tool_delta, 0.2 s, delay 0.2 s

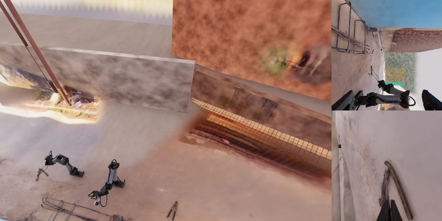R -1700 2153 1044, -80 60 5, 58 75 31, 5. L -882 2032 582, -96 2 -27, -1 -100 -2, 92. Camera 2292, 0 71 70, 100 0 0

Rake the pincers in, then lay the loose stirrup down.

R502512480498498502495 L500500500500500500501
